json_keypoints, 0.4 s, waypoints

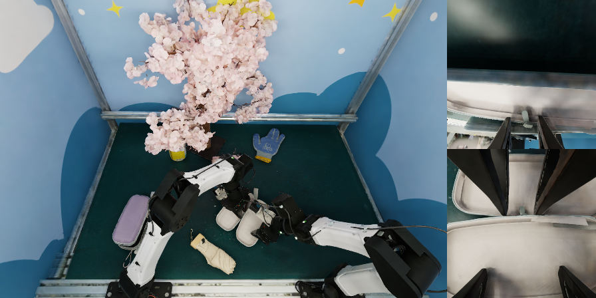R 223 -93 19, 32 52 -79, 85 -53 -1, 79. L 264 -29 33, -31 -29 -90, 76 -65 -5, 28. Camera -122 67 891, 63 -3 -78, -1 -100 3
{"right": {"points": [185.2, -155.5, 114.2, 181.6, -66.7, 19.6, 265.4, -119.5, 18.7]}, "left": {"points": [301.4, 6.2, 141.8, 282.0, -44.6, 32.1, 245.7, -13.6, 34.6]}}

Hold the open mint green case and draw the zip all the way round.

{"right": {"points": [173.2, -165.5, 100.4, 164.8, -81.6, 1.4, 248.7, -136.1, -1.3]}, "left": {"points": [294.7, 14.3, 140.1, 274.4, -37.0, 30.9, 237.7, -5.4, 33.6]}}
